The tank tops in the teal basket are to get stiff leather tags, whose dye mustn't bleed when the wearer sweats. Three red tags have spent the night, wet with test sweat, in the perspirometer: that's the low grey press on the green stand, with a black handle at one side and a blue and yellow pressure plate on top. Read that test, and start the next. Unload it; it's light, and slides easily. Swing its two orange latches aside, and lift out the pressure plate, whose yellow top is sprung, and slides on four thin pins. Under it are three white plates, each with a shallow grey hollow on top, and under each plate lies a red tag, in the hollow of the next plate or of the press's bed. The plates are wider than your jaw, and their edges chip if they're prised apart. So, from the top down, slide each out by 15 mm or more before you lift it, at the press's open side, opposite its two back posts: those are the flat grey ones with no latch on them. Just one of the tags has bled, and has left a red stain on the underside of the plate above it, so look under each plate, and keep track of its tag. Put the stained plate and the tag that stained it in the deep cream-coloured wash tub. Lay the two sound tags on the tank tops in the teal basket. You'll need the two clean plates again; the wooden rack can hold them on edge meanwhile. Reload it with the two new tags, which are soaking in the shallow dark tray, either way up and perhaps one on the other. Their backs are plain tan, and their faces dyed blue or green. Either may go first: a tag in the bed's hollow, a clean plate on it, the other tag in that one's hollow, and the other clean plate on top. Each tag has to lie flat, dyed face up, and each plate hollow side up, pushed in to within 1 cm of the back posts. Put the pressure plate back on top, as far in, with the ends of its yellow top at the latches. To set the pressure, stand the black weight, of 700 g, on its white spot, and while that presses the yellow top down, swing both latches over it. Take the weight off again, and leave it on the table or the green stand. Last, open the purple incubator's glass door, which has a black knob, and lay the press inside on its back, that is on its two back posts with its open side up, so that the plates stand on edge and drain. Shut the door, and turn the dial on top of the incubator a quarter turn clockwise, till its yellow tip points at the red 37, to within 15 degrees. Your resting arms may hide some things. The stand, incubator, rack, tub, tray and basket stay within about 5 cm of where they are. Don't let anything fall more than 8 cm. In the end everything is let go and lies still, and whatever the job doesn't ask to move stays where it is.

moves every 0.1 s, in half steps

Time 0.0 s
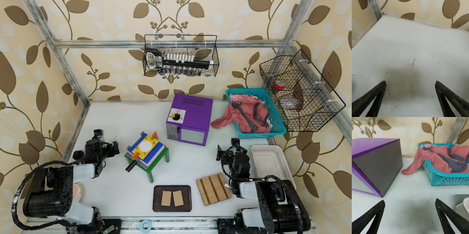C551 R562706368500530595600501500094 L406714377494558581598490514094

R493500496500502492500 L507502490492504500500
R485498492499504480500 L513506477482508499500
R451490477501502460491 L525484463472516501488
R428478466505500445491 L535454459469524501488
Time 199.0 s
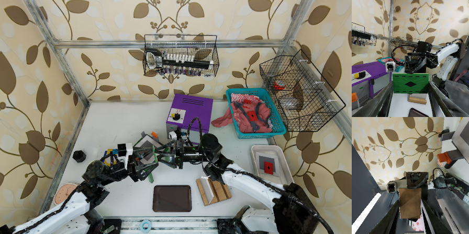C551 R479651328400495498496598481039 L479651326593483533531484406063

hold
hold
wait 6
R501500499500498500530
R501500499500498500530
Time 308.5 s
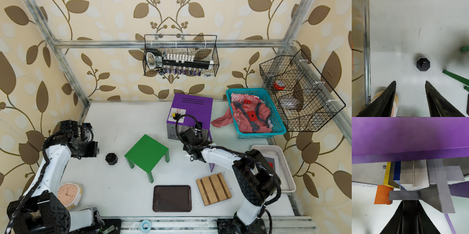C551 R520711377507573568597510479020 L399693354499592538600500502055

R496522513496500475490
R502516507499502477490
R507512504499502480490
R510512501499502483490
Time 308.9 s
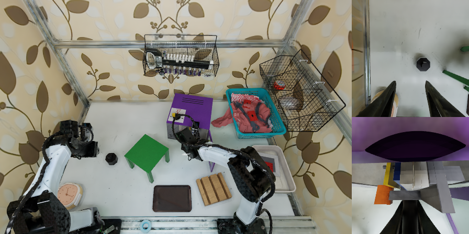C551 R519712379509573568598506480020 L399693354499592538600500502055

R511510502499502483490
R511510502498502485490
R511510502498502485490
R510510501499502486490
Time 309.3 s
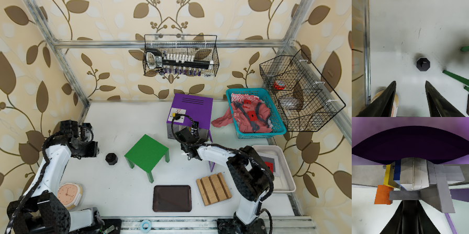C551 R519712379512573568598503480020 L399693354499592538600500502055

R510508498500502492490
R508506497500502494490
R506504497
R504504498
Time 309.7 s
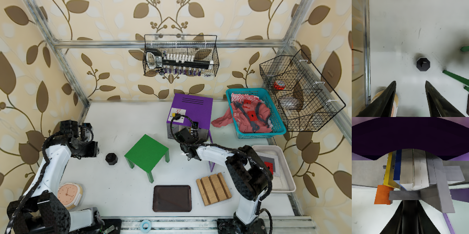C551 R520713379514572568598500479020 L399693354499592538600500502055

R504504498
R501504499
R501504499
R501504499
R501504499
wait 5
R501502499499500499535
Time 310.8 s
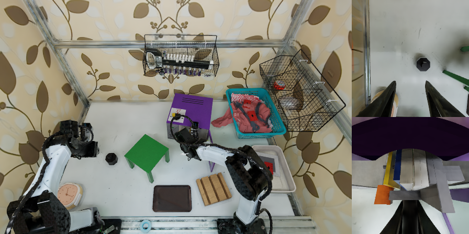C551 R520713379515572568598500479023 L399693354499592538600500502055

R501502499499500499535
R500504497497498500527
R494512492493496502500
R495512490492496503500
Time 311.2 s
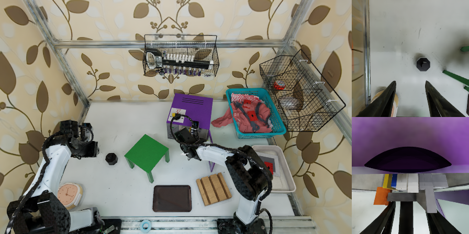C551 R521712380517570569597499477054 L399693354499592538600500502055

R495512490492496503500
R494512492493496502500
R495510490493496502500
R494498497509498502500
R495484506524500500500
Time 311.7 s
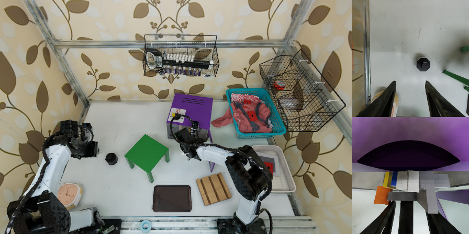C551 R520712380516570570598500478054 L399693354499592538600500502055

R494470503547504497500
R494454497563506493500
R495446493569506493500
R501438493569508493500
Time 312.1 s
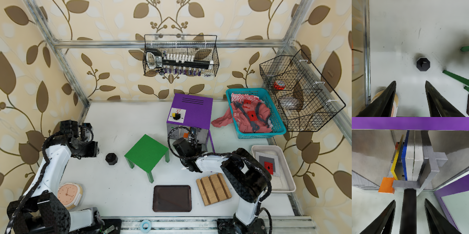C551 R518713377516556581598500480054 L399693354499592538600500502055

R504436496565510494496
R505442494559510495500
R507458490552508493500
R511474485545508492500
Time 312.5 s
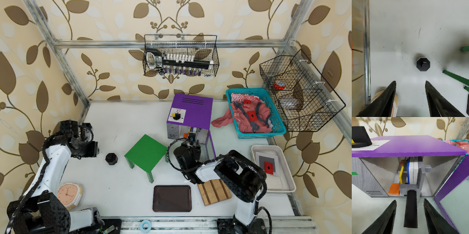C551 R517708376518529594598502481050 L399693354499592538600500502055

R512486484532508492500
R511490485524506495500
R511494488514506497500
R512506487504504496500
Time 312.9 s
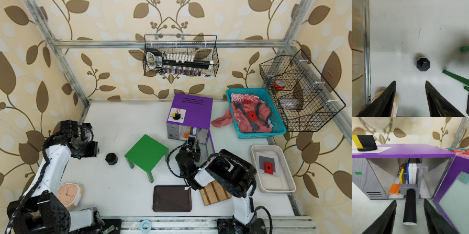C551 R517707375519519596598502480050 L399693354499592538600500502055

R512510487500504494500
R512512487500502494500
R512512487500502494500
R511512488500502494500
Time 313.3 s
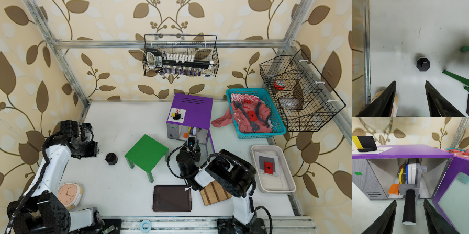C551 R517707375519518596598501480050 L399693354499592538600500502055

R509512490498504496500
R509512490498504496500
R509510490
R507508493
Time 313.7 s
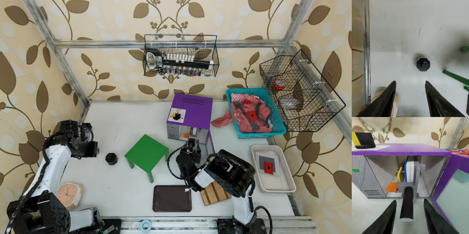C551 R518708374521519596598499479050 L399693354499592538600500502055

R504504496
R500500500
hold
hold
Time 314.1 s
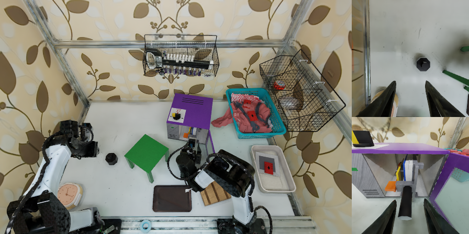C551 R519709373521519596598499478050 L399693354499592538600500502055

R494500503
R490504505
R487504505
R485500508
R486494509
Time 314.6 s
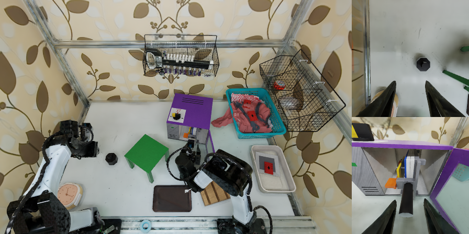C551 R518710373521519596598497479050 L399693354499592538600500502055

R489490509
R490492507
R492492506
R492492506503500503460
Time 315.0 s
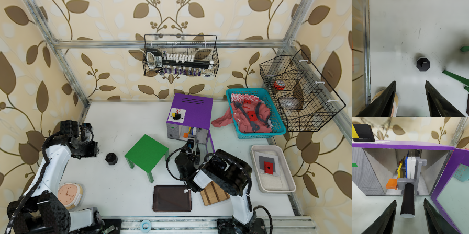C551 R518710373521519596598497479041 L399693354499592538600500502055

R492492506503500503460
R495492506501500501480
R495494506501498501491
R495494506500498503491
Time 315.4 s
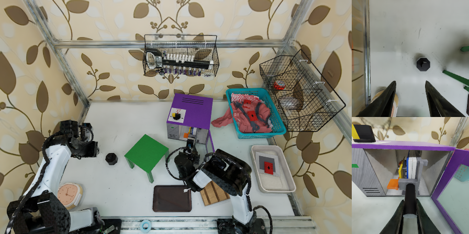C551 R517710374522519596598498478021 L399693354499592538600500502055

R496494504500498503491
R495494520501496501490
R497494536501492501490
R501494558500490503490
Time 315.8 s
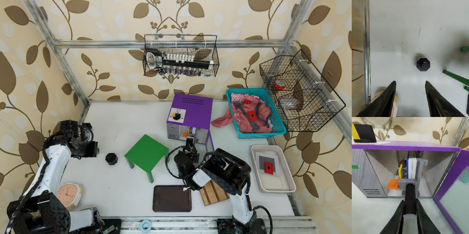C551 R517710376521519596598498479021 L399693354499592538600500502055

R510494572501490501490
R516494577501492501490
R517496576
R517494559501498501490
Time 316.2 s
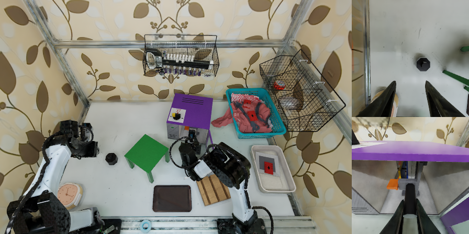C551 R520710388519520596598499481021 L399693354499592538600500502055

R516494545501500501490
R511494524
R508494512
R505496507
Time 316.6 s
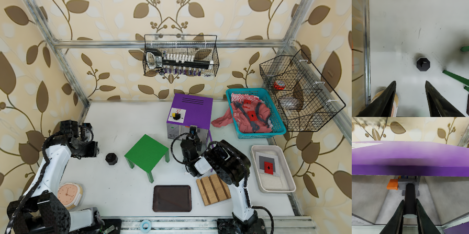C551 R521710392519520596598499481021 L399693354499592538600500502055

R503496506
R503496506
R504496504
R504496504
R503496503
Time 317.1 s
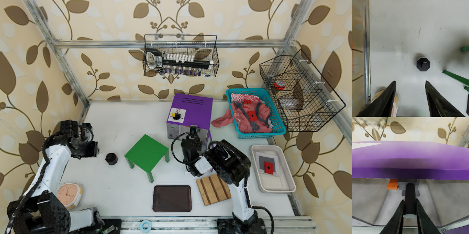C551 R521710392519520596598499481021 L399693354499592538600500502055

R501496501
R500496500
R500496500
R500496500
hold
R500496500
R500496500
R500496500
R500496500
R500496500503502500527
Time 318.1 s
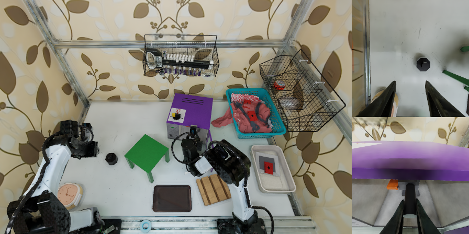C551 R521710392519520596598499481024 L399693354499592538600500502055

R501496501503502500527
R501500499500500500518
R503518494493500496500
R502524491491498495500
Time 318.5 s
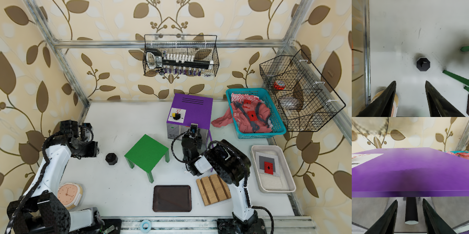C551 R521707393519516597598502480046 L399693354499592538600500502055

R502522491491498495500
R504522493491498495500
R504520493491498495500
R502520480491500498500
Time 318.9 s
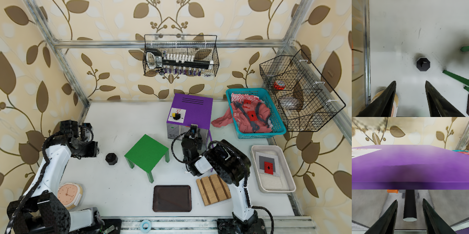C551 R522709392520518596598499480046 L399693354499592538600500502055

R501516469490502499500
R497512438487504499500
R488502410484502499500
R480476403477490493500
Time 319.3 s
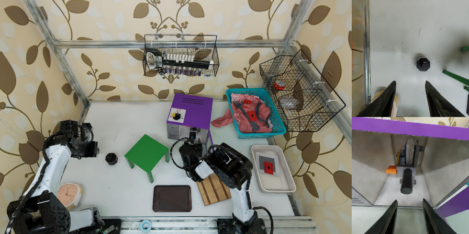C551 R521714382519528594598493482046 L399693354499592538600500502055

R480462409470480486500
R490448431465472479500
R490452440459462473500
R493460439455454469496
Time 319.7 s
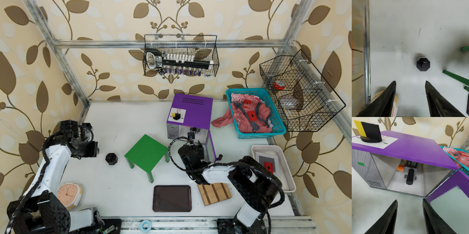C551 R519703372509539592599484497045 L399693354499592538600500502055

R493460437452448470500
R497454432451440471495
R501446428449434475500
R516448420448426480500
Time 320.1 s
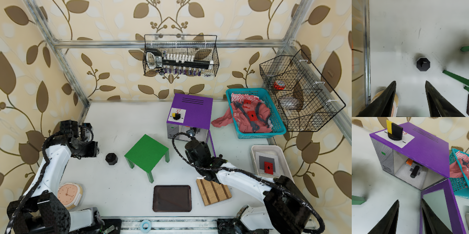C551 R520693363492557582593476527040 L399693354499592538600500502055

R524452411444418484500
R537456401446412491500
R541454393448406498500
R547454389453404503494
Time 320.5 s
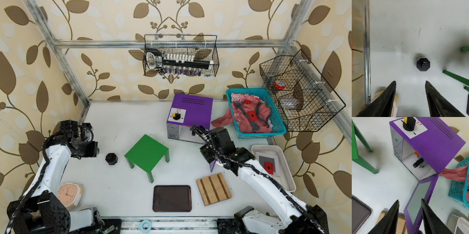C551 R532685355472575559578482560039 L399693354499592538600500502055

R547450386461404510494
R551462397471406511500
R551474411476410511500
R542496436480422507500
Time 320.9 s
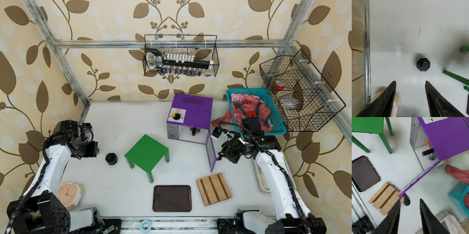C551 R547680346456583534555495584035 L399693354499592538600500502055

R536504455485436505500
R520500469492454506500
R511492483496470507500
R498484490500482508500
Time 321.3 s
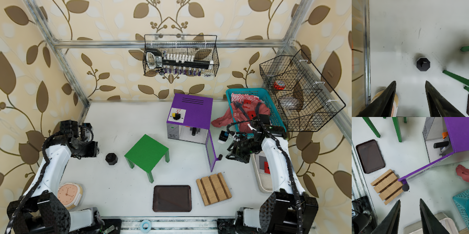C551 R553683344452586519538500593035 L399693354499592538600500502055

R491480495502492510500
R487478493502496510500
R487478493502498510500
R487480493502498510500
R487480496502498510500
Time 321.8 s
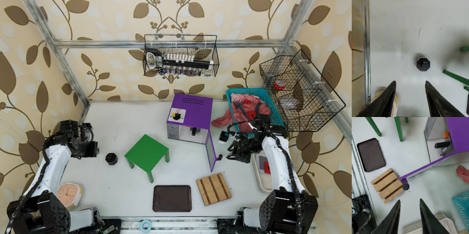C551 R554683344452586518536500593035 L399693354499592538600500502055

R487480496502498510500
R490482496502498510500
R493486496502498507500
R496492496
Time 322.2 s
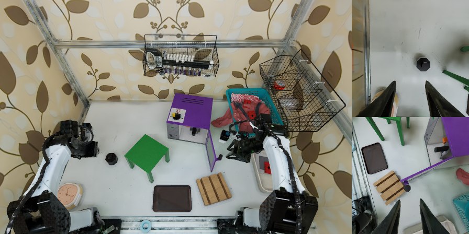C551 R552681343448583519535501593035 L399693354499592538600500502055

R497496497
hold
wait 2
R497508506
R492514512504502498500
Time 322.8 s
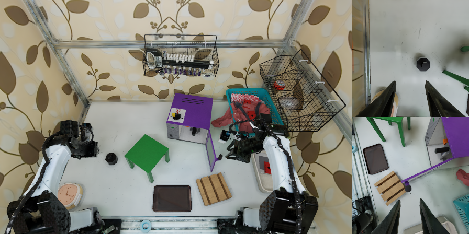C551 R552681343447583518535501594035 L399693354499592538600500502055

R484528515
R478542515
R474552511
R476552511500502497500
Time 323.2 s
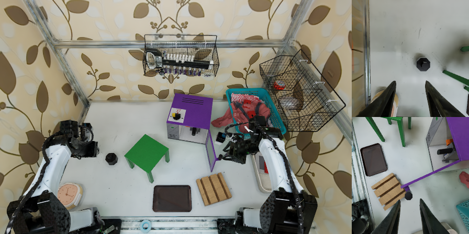C551 R548686344447583518534501594035 L399693354499592538600500502055

R482544508
R489534506500502497500
R496524502
R500520500
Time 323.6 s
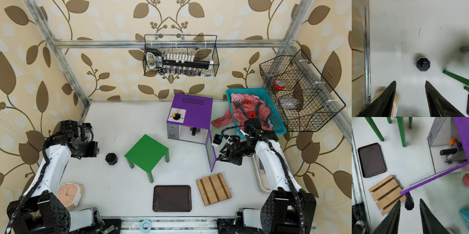C551 R546689344446582518533501594035 L399693354499592538600500502055

R500518497
R500516497
R501516499496502496476
R501516499496502496476
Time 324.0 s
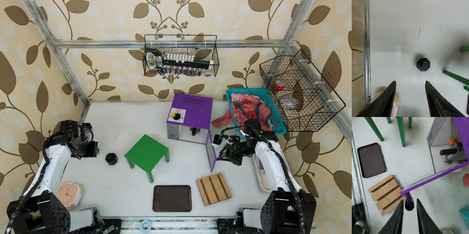C551 R546689344446582519533501594020 L399693354499592538600500502055

R501516499496502496487
R501514499496502496495
R503514500496502496495
R506514500497502497495
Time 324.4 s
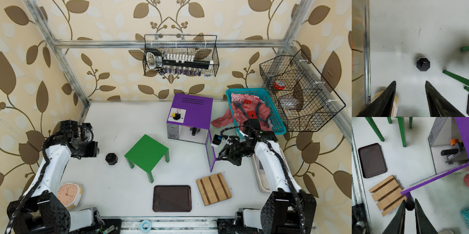C551 R546689344446582518533501594016 L399693354499592538600500502055

R498514509496516496505
R489514515496530496500
R461512522497550497500
R443510529496570499500
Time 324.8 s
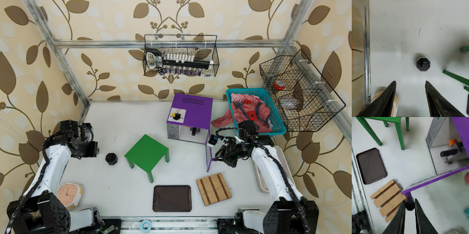C551 R540689343448582524543501590016 L399693354499592538600500502055

R427508539497580500500
R424506547497586500500
R426508557497586500500
R430508561499586499500
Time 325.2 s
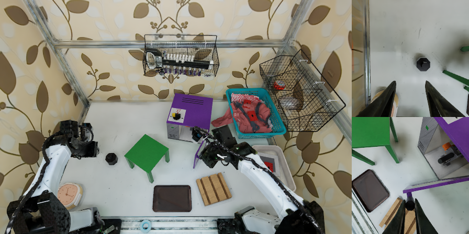C551 R522689347457582538568501574016 L399693354499592538600500502055

R435510568497582497500
R441512571496578496500
R451514577494574495500
R458514578494570495500
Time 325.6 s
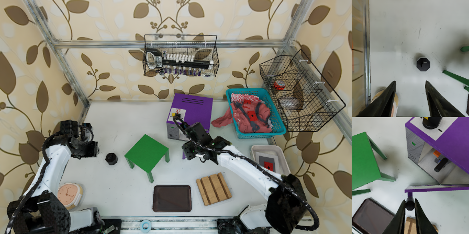C551 R508689358472581551588501548016 L399693354499592538600500502055

R470516583491568495500
R477518585490568493500
R490518585490564493500
R499518584488562492500
